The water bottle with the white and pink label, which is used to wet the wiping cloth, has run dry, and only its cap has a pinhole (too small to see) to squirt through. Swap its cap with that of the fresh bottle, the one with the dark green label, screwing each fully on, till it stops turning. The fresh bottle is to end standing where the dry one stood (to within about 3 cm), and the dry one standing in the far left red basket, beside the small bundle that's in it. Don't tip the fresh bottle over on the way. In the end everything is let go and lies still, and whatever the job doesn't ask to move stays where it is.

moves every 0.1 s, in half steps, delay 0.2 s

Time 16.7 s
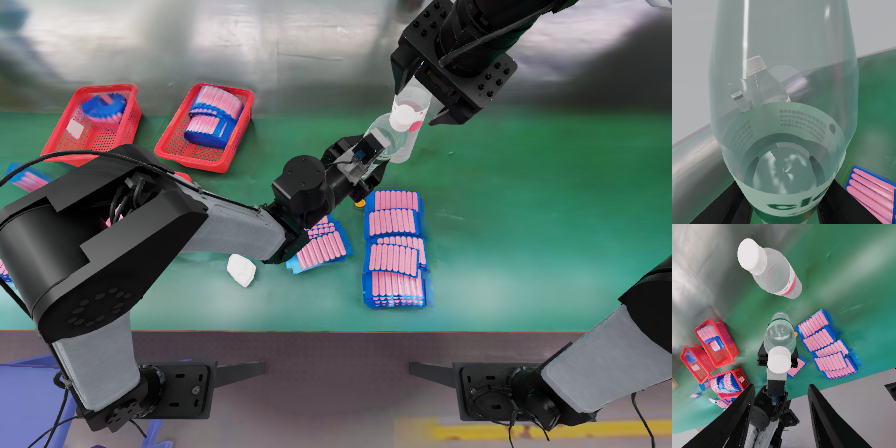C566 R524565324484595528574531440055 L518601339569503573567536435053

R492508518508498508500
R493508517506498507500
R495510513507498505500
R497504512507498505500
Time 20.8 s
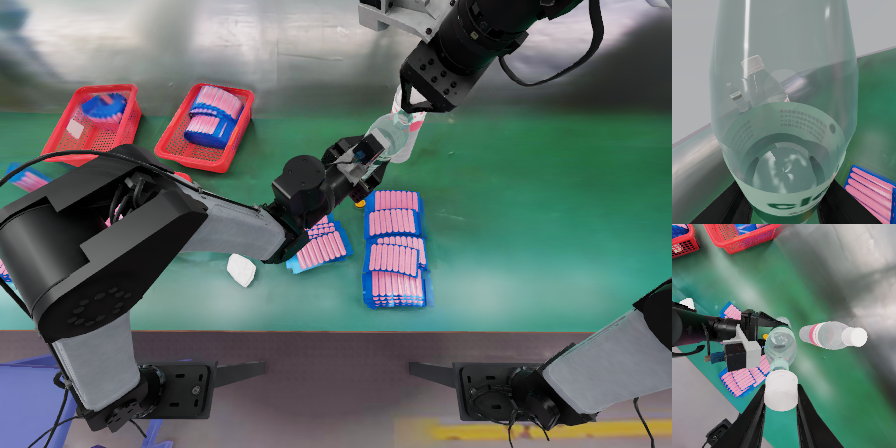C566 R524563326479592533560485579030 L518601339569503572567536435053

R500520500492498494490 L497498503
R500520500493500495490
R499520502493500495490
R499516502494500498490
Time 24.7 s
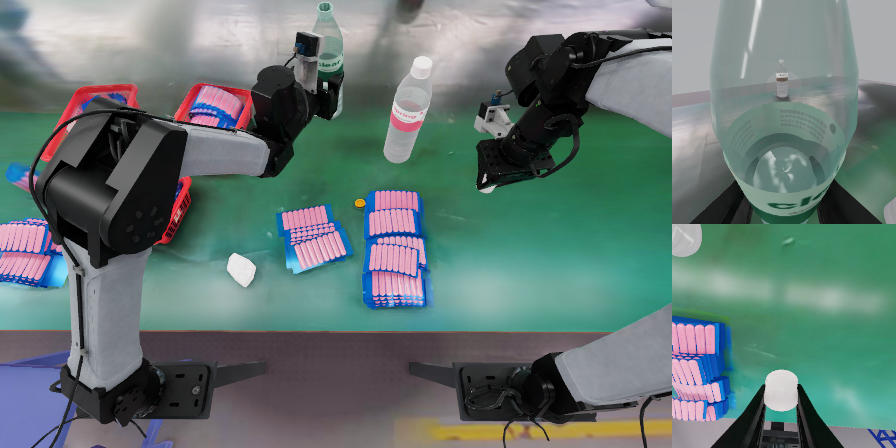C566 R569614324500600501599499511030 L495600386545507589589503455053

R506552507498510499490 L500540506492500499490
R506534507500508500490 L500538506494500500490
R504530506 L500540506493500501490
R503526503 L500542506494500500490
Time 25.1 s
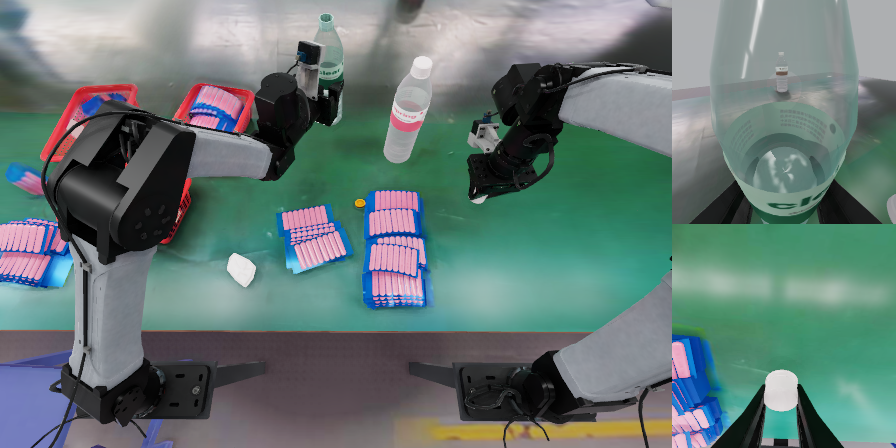C566 R570624324501600498600500507030 L495603386545509589589502455053

R503528499 L500540506494500500490
R503528499 L500540506494500500490
R503526499 L500538506494500500490
R503524499 L500536506
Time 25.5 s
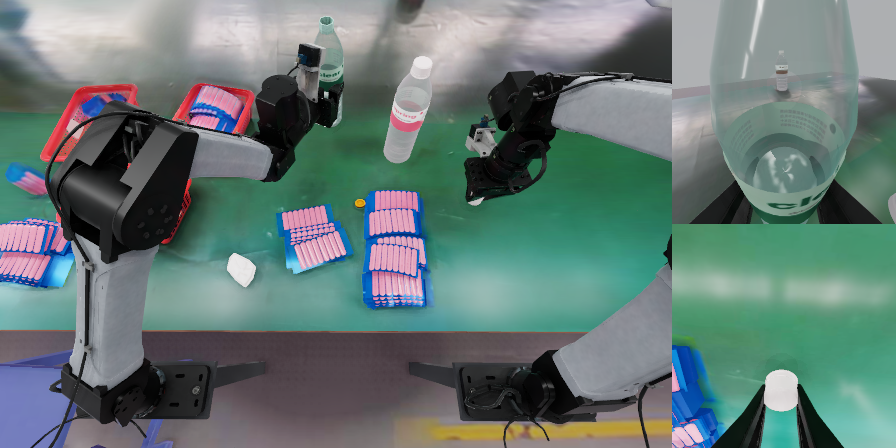C566 R570628325501600499600500506030 L495605386545509589589502455053

R503524499 L500536506
R503520499 L500534506
R503514499 L500534506
R503508499 L500532506
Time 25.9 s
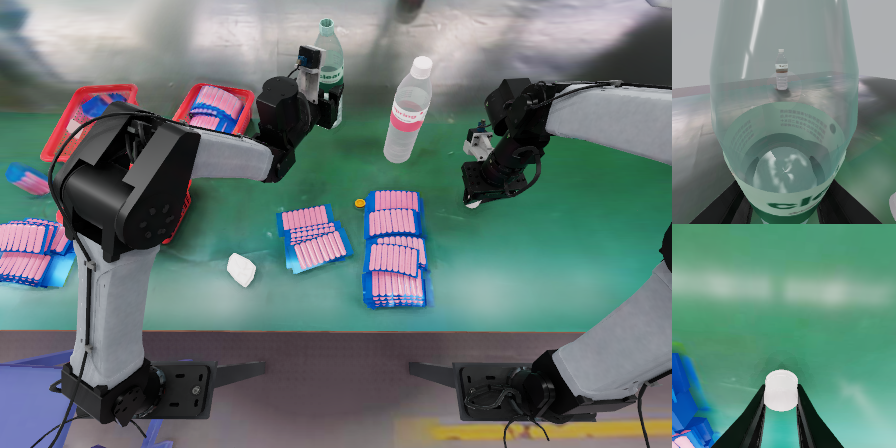C566 R570631325501600499600500506030 L495606386545510589589502455053

R503506497 L500532506
R504506495 L498528506
R502506494 L498518504
R502506496 L499516502
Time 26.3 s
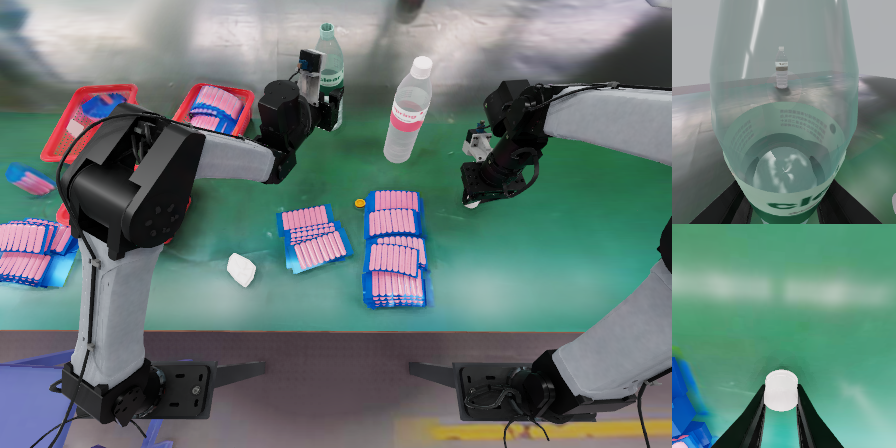C566 R571632325501600499600500505030 L496608387545510589589501455053

L500514500
L500514500
L498514499
L498514499
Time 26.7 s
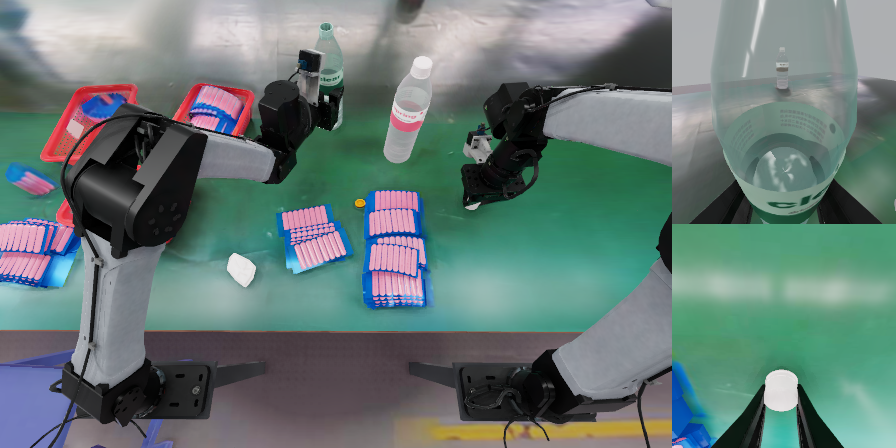C566 R571632325501600498600499504030 L495608387545509589589500455053

L499514497
L499514497
L499514497
L499514497
L499514497
L499514497
R500498500500500500525 L498514499497500503540
R500498500500500500525 L498514499497500503540
R500498500500500500523 L501512498497500503536
L504506495497502501505
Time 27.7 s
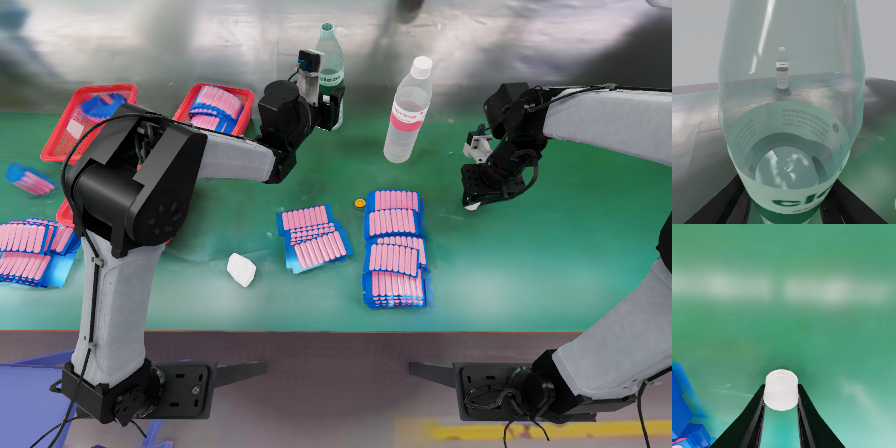C566 R571632325501600498600499504052 L495609387544510589589500455090

L504506495
L504506495
L503506497
L503506497
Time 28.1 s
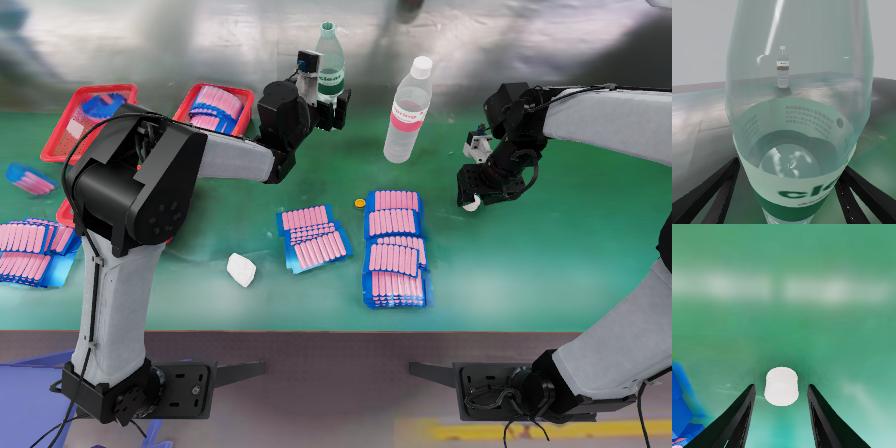C566 R571632325501600498600499504054 L495609387545510589589500455094

R500476500 L492498477
R500454500 L482490455
R500440500 L478478430
R498430504 L482438421508500497500
R500430500 L489400424517500492500
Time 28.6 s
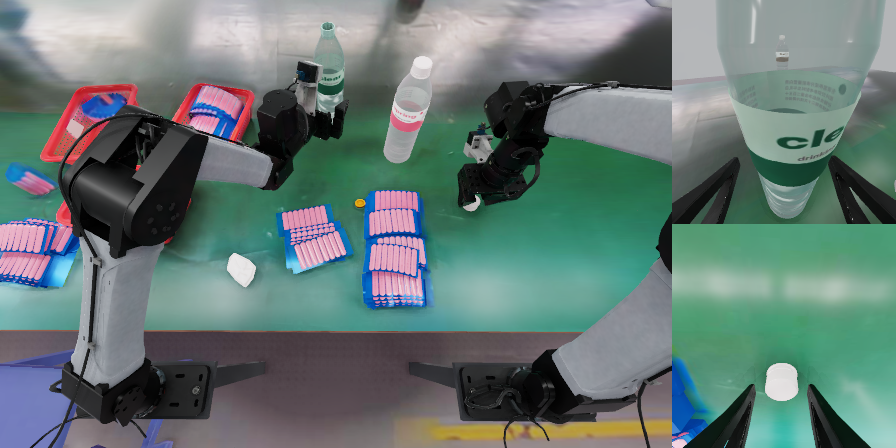C566 R571630325501600497600499504054 L492617381544519588589500455094

R500442500 L513396423519504491500
R501456498 L529414421517510490500
R499470497 L535436422514514493500
R500474500 L546454428511516494500
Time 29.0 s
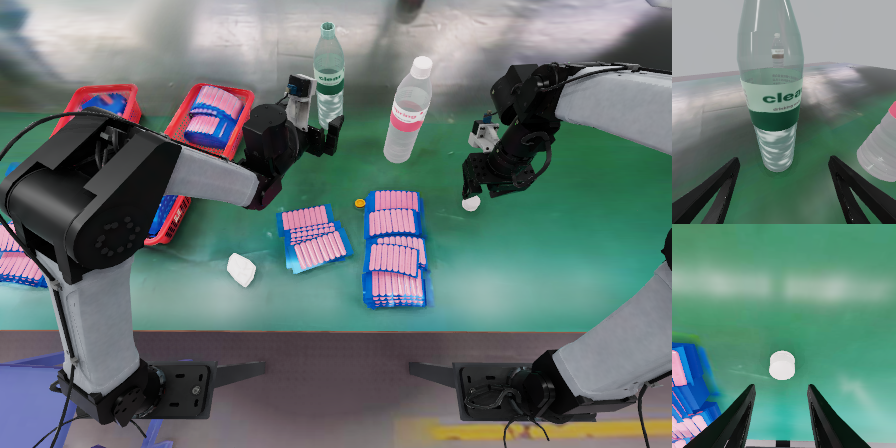C566 R571625325501600496600500504054 L492610370547517586588500452094

R498474504 L556460435511516494500
R500474504506500500500 L566456437511518494500
R500476506506500500500 L570458438511518494500
R500482506 L562460446509516493500
